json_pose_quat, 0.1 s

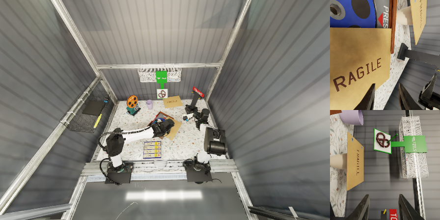R 428 -256 234, 78 63 -2, 3 0 100, 44. L 306 -101 159, 70 -34 -63, 53 -35 78, 34. Camera -135 -67 901, 63 1 -78, -2 -100 -2
{"right": {"position": [0.428, -0.256, 0.234], "rotation": [0.293, 0.314, 0.642, 0.635], "gripper": 0.044}, "left": {"position": [0.306, -0.101, 0.159], "rotation": [0.357, 0.783, 0.447, 0.243], "gripper": 0.034}}

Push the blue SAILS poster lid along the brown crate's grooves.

{"right": {"rotation": [0.293, 0.315, 0.642, 0.635]}, "left": {"position": [0.294, -0.125, 0.208], "rotation": [0.449, 0.678, 0.478, 0.331]}}
